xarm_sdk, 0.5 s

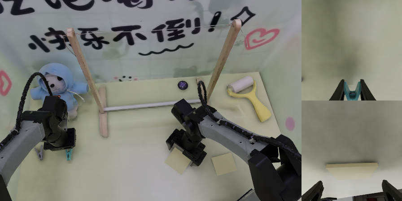R 198 -133 32, -26 22 -94, -67 -74 1, 93. L 261 279 40, -2 0 -100, 6 -100 0, 26. Camera 32 -18 852, 43 -2 -90, -7 -100 -1
right.set_servo_cartesian([197.8, -132.6, 32.5, 179.5, 19.9, -42.4])
right.set_gripper_position(847)
left.set_servo_cartesian([261.4, 279.2, 39.5, 180.0, 1.0, 3.5])
left.set_gripper_position(235)

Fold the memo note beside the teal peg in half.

right.set_servo_cartesian([197.9, -132.6, 32.2, 179.4, 19.9, -42.5])
right.set_gripper_position(850)
left.set_servo_cartesian([263.9, 277.0, 49.1, 179.8, 0.5, 3.5])
left.set_gripper_position(219)
